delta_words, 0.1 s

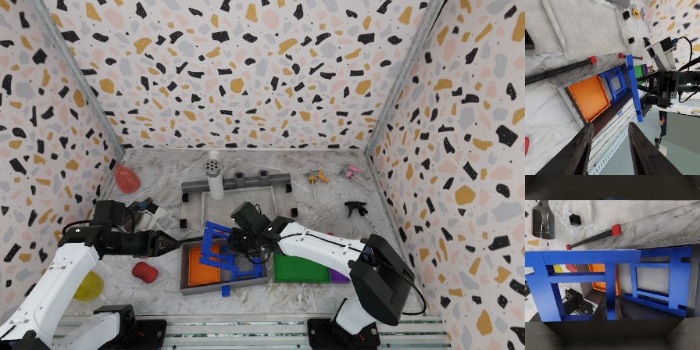R -83 759 340, -55 82 16, 83 56 -1, 12. L -249 703 323, 73 63 26, 68 -70 -23, 44. Camera 873, 1 77 64, 100 -1 0

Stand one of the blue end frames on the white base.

R close 12 L right 15 up 14 near 5 tipnear 3 ccw 12 tipright 7 close 1
